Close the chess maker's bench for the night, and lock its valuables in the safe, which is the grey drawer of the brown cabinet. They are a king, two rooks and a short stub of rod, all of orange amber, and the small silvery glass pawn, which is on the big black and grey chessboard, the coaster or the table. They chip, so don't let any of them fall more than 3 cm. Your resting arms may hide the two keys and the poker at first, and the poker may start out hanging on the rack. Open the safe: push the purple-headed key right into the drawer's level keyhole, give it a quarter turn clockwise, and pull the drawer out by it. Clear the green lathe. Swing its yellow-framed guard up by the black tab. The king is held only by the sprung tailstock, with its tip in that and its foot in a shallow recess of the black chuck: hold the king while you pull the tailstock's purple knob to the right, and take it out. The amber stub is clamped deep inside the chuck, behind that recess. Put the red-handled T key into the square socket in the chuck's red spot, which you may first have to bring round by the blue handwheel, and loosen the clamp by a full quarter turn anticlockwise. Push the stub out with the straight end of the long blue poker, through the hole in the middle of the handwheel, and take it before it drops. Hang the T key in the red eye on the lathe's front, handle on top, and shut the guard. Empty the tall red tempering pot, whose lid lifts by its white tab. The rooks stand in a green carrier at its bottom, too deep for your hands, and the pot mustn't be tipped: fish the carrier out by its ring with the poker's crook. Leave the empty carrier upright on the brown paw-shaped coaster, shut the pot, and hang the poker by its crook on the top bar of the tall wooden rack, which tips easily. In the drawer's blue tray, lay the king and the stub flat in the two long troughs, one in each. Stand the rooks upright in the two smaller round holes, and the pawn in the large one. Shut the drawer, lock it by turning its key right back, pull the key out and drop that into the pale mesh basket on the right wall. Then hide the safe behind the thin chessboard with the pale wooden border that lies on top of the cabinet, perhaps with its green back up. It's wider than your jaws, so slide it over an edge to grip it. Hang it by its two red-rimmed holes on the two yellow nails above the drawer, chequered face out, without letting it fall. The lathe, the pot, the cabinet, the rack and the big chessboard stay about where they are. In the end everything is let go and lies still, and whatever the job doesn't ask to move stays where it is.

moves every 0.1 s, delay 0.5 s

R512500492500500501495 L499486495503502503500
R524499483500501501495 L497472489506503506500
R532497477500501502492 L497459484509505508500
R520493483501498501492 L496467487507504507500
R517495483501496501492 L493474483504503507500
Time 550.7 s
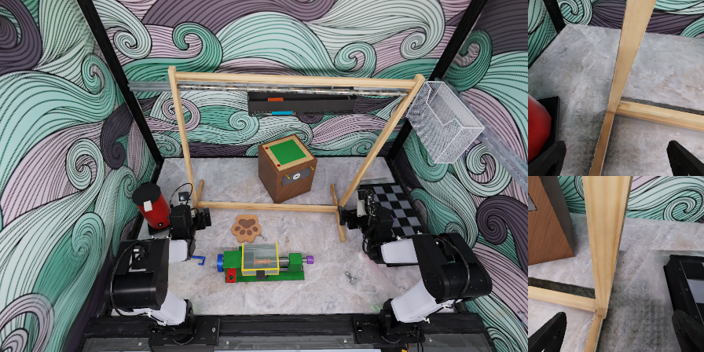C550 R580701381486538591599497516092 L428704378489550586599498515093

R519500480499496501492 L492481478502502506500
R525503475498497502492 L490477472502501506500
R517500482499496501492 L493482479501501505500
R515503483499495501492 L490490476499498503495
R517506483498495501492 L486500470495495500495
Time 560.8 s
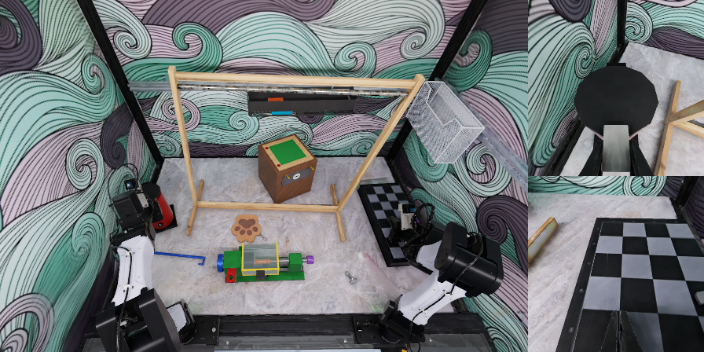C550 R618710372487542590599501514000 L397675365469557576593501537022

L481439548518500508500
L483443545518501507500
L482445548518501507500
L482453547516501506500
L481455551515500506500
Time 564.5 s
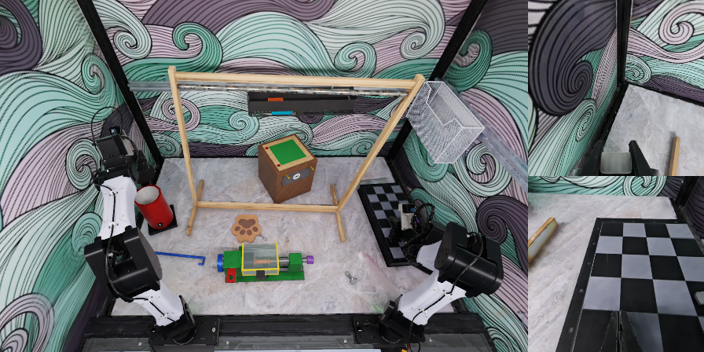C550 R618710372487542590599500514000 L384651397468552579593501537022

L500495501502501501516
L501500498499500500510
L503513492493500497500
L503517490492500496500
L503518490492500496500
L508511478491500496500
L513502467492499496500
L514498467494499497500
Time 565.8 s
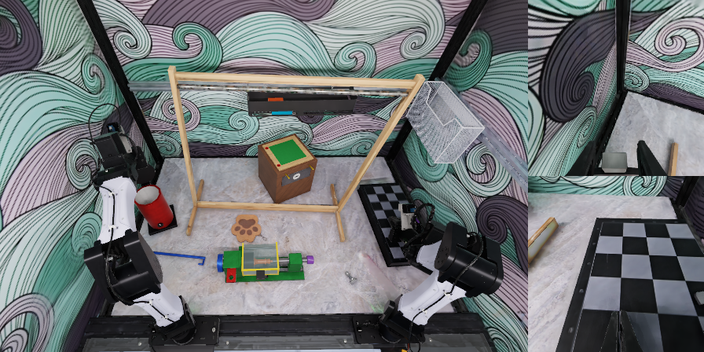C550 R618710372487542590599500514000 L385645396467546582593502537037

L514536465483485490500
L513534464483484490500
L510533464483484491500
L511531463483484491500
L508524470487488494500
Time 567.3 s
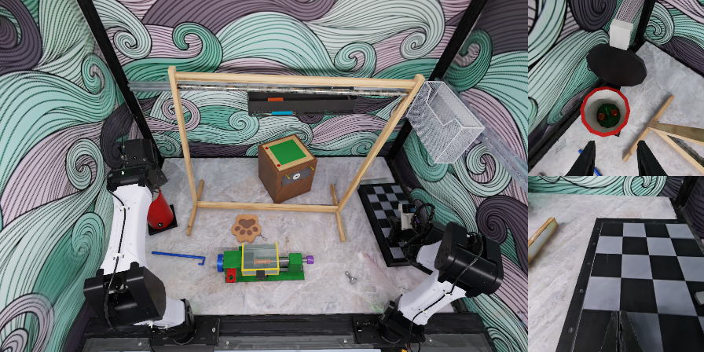C550 R618710372487542590599500514000 L403654371459574553577497564037

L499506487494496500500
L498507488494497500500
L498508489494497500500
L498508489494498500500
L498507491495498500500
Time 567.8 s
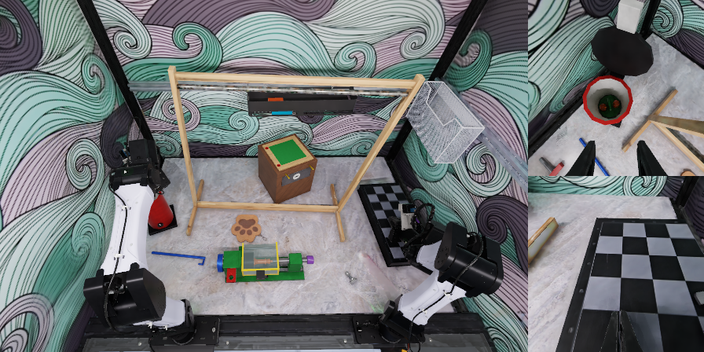C550 R618710372487542590599500514000 L404655368458576549574497567037

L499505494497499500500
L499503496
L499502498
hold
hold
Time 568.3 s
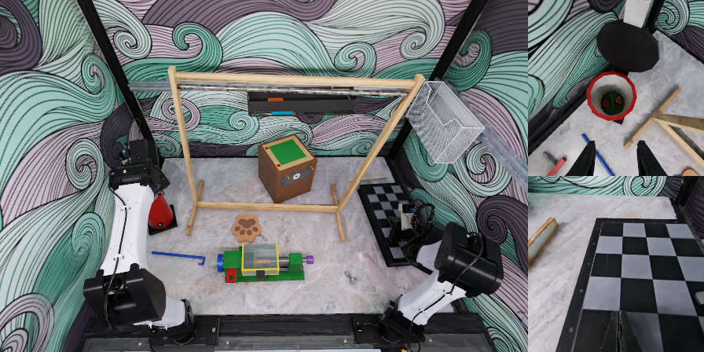C550 R618710372487542590599500514000 L404656366458578546573499569037

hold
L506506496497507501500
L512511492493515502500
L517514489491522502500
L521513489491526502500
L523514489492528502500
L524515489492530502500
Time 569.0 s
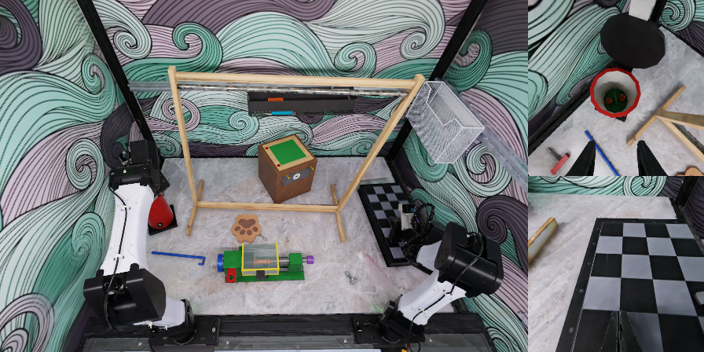C550 R618710372487542590599500514000 L404656365457579544573500569037

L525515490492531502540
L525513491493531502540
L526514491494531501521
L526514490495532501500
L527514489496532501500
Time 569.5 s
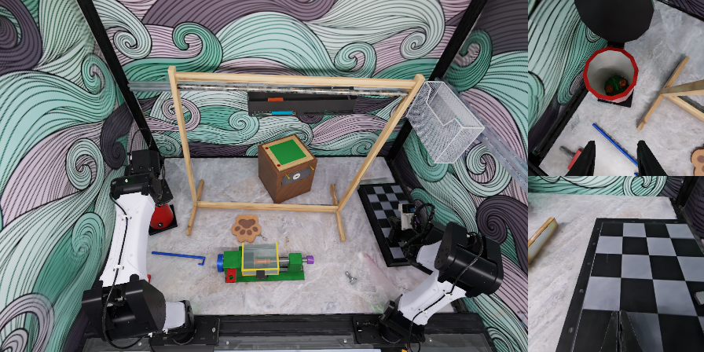C550 R618710372487542590599500514000 L409662360465583544586510551037

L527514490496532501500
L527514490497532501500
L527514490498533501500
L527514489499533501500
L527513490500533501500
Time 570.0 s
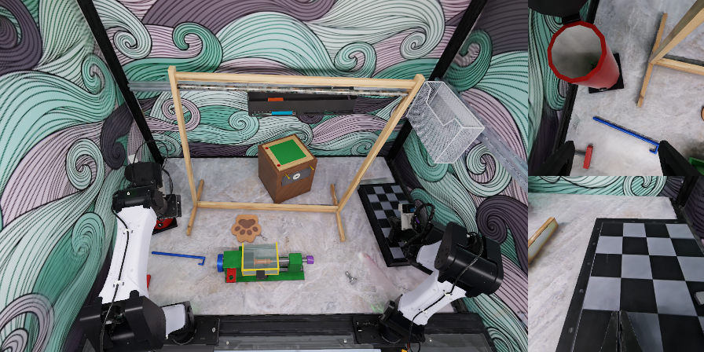C550 R618710372487542590599500514000 L416668354477587544597516519076

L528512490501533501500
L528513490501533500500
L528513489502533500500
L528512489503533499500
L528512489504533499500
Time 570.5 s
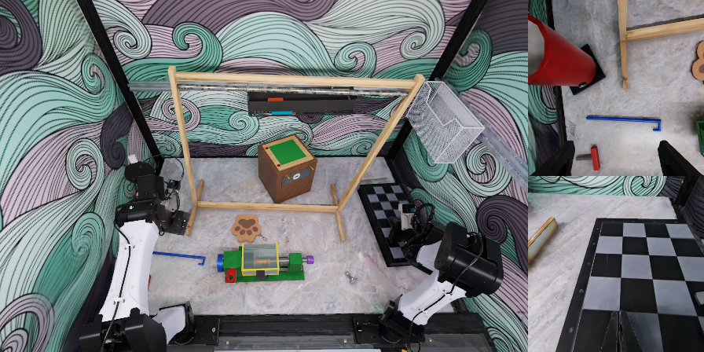C550 R618710372487542590599500514000 L424675347491589544596519481076

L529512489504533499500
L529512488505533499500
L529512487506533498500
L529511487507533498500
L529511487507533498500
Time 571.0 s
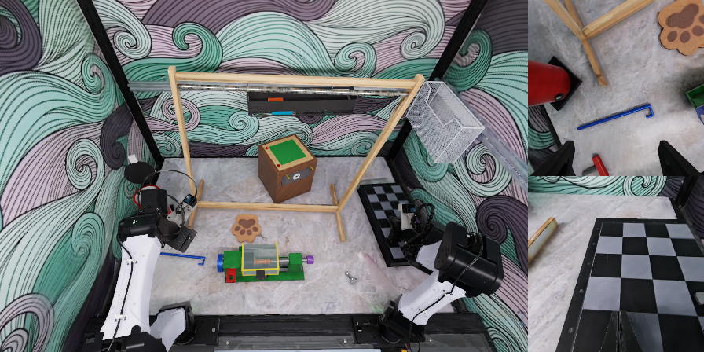C550 R618710372487542590599500514000 L431680341503590544585520452076

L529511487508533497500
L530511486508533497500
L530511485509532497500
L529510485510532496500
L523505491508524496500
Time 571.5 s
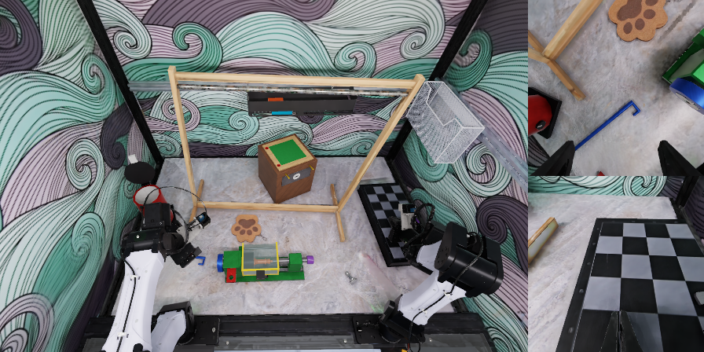C550 R618710372487542590599500514000 L440686334518589543560524424076

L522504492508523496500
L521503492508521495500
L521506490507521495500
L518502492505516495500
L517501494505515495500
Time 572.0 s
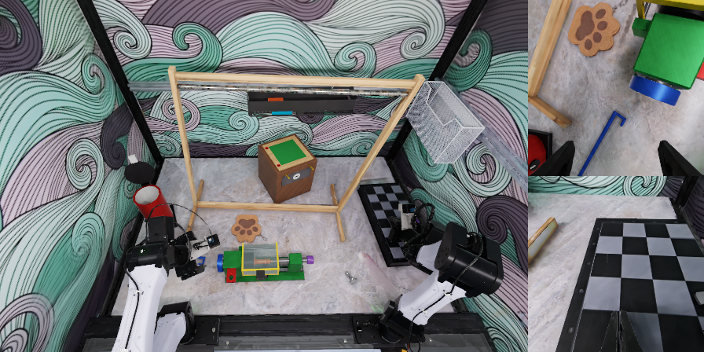C550 R618710372487542590599500514000 L447692328531586541532531410076

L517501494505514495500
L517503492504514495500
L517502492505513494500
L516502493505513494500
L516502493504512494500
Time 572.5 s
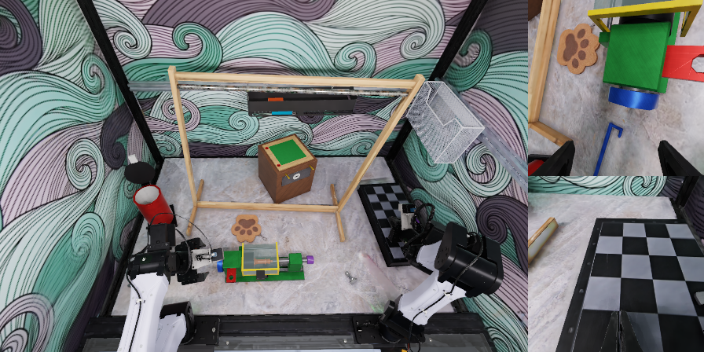C550 R618710372487542590599500514000 L450693326537583541516538409076

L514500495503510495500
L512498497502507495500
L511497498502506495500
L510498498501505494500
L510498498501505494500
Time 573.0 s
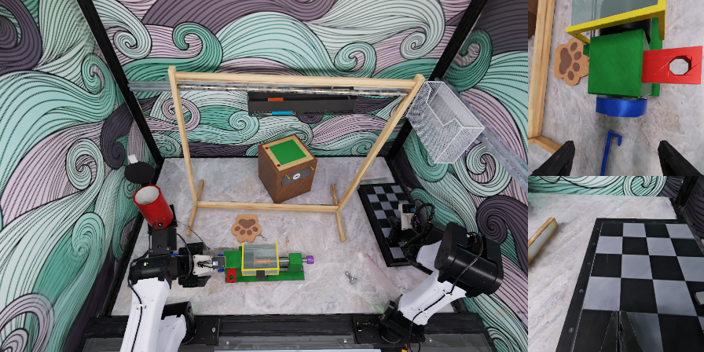C550 R618710372487542590599500514000 L453696324541582540506541409076

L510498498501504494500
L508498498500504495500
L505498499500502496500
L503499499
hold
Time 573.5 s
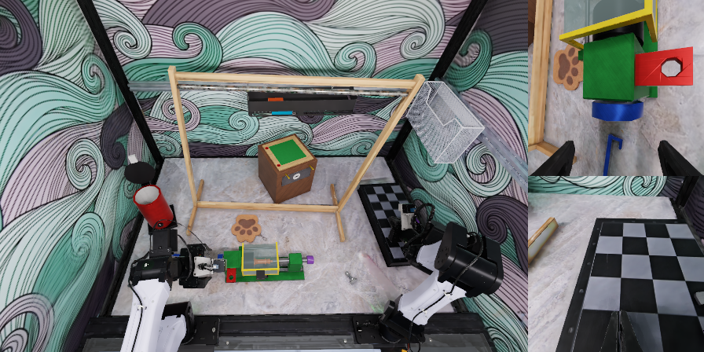C550 R618710372487542590599500514000 L454696323543581540502543410076

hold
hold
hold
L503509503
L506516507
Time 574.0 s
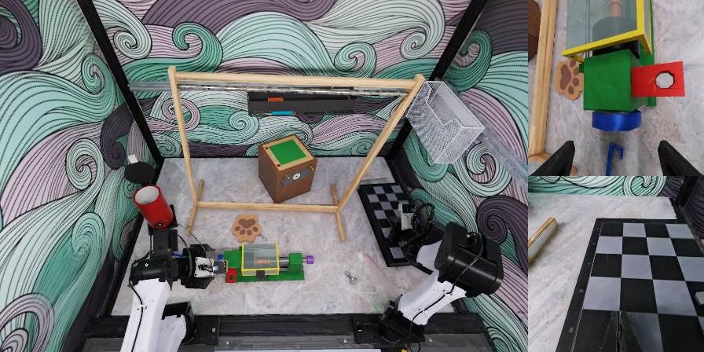C550 R618710372487542590599500514000 L457695323549578539501544410076

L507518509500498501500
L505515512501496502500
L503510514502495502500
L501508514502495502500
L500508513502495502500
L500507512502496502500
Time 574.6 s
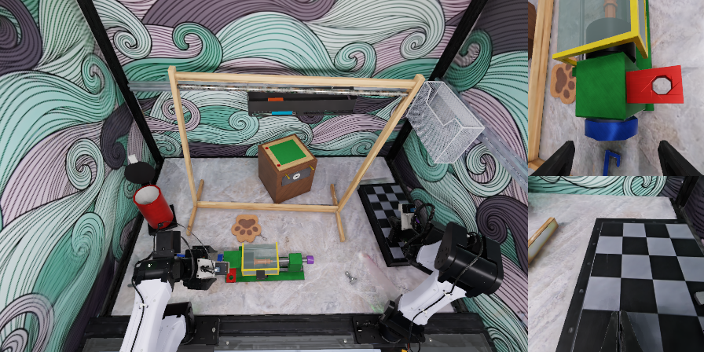C550 R618710372487542590599500514000 L459699322551578536499542409076

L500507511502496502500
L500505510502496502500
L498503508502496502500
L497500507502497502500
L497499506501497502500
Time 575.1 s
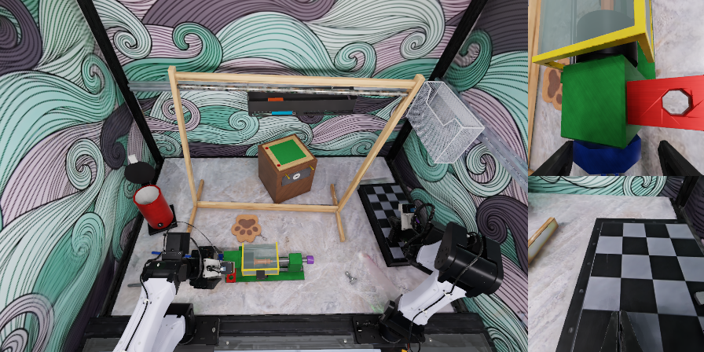C550 R618710372487542590599500514000 L461704325550578537500542409076

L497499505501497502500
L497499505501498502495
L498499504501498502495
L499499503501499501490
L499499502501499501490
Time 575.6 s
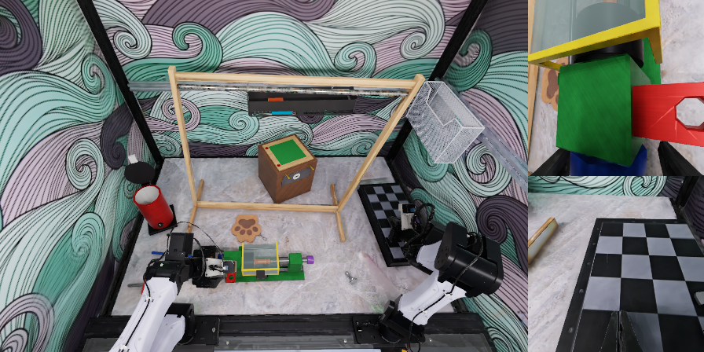C550 R618710372487542590599500514000 L462705326550578537501543410076

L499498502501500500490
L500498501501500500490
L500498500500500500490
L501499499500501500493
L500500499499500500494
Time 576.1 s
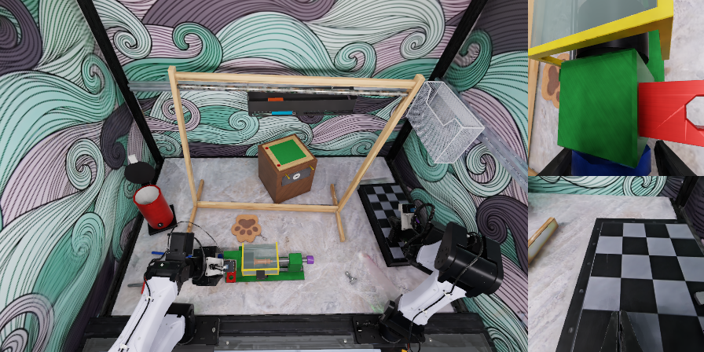C550 R618710372487542590599500514000 L461705327548579539503543410067

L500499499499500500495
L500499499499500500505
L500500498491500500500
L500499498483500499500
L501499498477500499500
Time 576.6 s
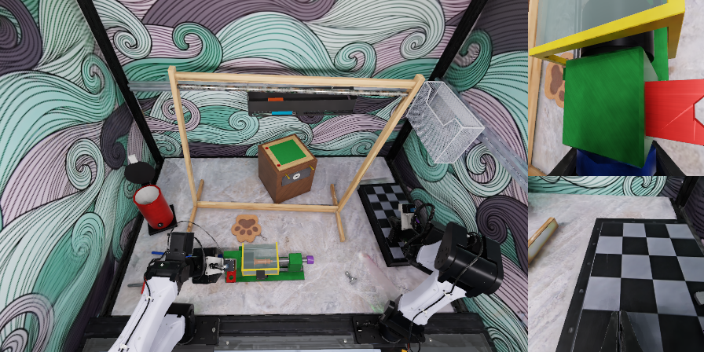C550 R618710372487542590599500514000 L461705328547579540503544410057

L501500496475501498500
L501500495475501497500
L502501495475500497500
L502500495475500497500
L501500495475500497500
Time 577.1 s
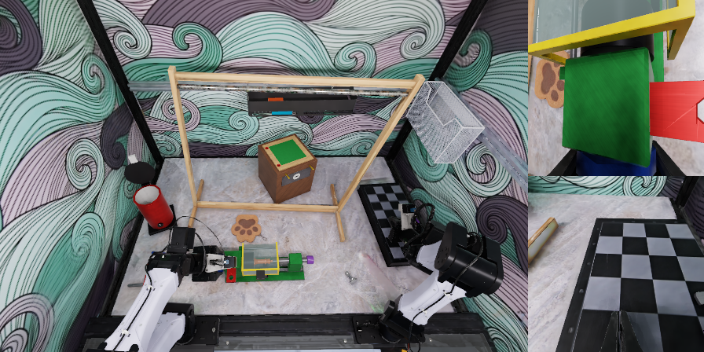C550 R618710372487542590599500514000 L461705327547584527503529404057

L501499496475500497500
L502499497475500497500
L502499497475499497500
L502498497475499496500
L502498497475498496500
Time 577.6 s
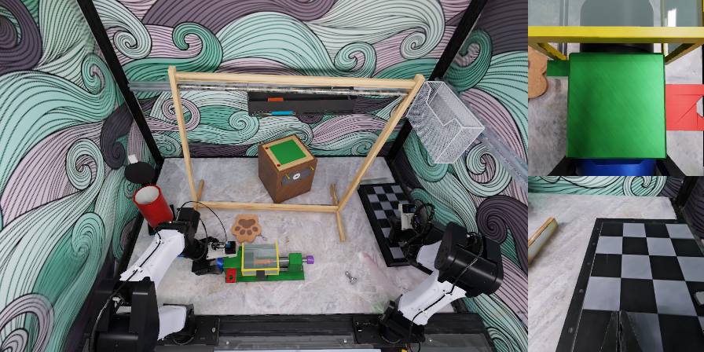C550 R618710372487542590599500514000 L461706326547588495503493400057

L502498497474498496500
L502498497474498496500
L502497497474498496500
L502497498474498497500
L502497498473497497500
